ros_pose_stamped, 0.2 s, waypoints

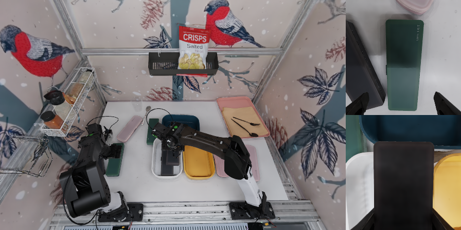R 294 61 115, 35 -3 -94, -6 -100 1, 68. L 257 397 92, 22 2 -98, 3 -100 -1, 91. Camera -128 74 882, 64 -1 -77, -2 -100 1
right_pose: {position: {x: 0.2943, y: 0.0607, z: 0.1146}, orientation: {x: 0.983, y: -0.028, z: 0.179, w: 0.008}}
right_gripper: {position: 0.0682}
left_pose: {position: {x: 0.2573, y: 0.3967, z: 0.0918}, orientation: {x: -0.994, y: -0.012, z: -0.112, w: 0.007}}
left_gripper: {position: 0.0906}

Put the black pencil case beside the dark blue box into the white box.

right_pose: {position: {x: 0.2831, y: 0.0780, z: 0.1231}, orientation: {x: 0.982, y: -0.017, z: 0.188, w: -0.002}}
right_gripper: {position: 0.0278}
left_pose: {position: {x: 0.2583, y: 0.3948, z: 0.0898}, orientation: {x: -0.994, y: -0.009, z: -0.112, w: -0.001}}
left_gripper: {position: 0.0911}
